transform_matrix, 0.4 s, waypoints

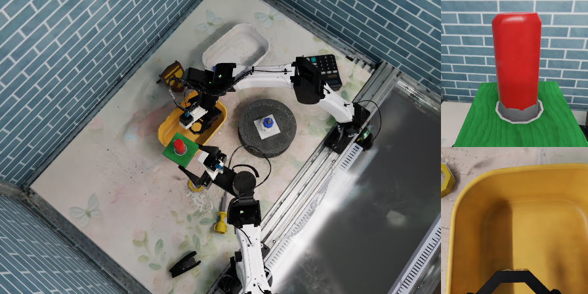R 410 43 97, -2 63 -78, 100 -4 -6, 49. L 310 173 317, 99 10 0, 10 -99 2, 72. Camera 72 344 1417, 17 -21 -96, -79 -62 0
right matrix: 0.071 0.997 -0.024 0.410 0.776 -0.040 0.629 0.043 0.627 -0.063 -0.777 0.097; gripper: 0.049
left matrix: -0.002 0.104 0.995 0.310 0.022 -0.994 0.104 0.173 1.000 0.022 -0.001 0.317; gripper: 0.072

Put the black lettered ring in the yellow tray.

right matrix: 0.061 0.996 0.063 0.436 0.755 -0.087 0.650 0.067 0.653 0.008 -0.758 0.073; gripper: 0.006
left matrix: -0.001 0.104 0.995 0.310 0.021 -0.994 0.104 0.173 1.000 0.021 -0.001 0.317; gripper: 0.031
